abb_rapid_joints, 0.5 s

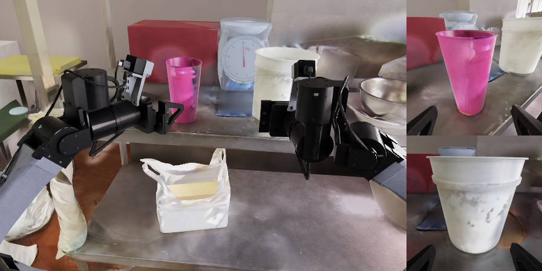R joints 74 70 102 -35 71 4, 220 -120 531, 100 6 -4, 6 -100 1, 92. L joints -34 55 93 -39 2 0, 222 154 525, 81 -58 -3, -58 -81 -2, 92. Camera -393 10 767, 88 8 -46, 9 -100 2
T_ROB_R: MoveAbsJ [74.0,70.0,101.6,-35.4,71.2,3.8], vmax, fine, tool0;
T_ROB_R: g_MoveTo 92.0;
T_ROB_L: MoveAbsJ [-34.2,54.7,92.7,-38.8,2.1,0.4], vmax, fine, tool0;
T_ROB_L: g_MoveTo 92.0;

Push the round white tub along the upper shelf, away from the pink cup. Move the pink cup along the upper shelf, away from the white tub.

T_ROB_L: MoveAbsJ [-34.1,58.0,96.6,-36.4,0.4,-0.7], vmax, fine, tool0;
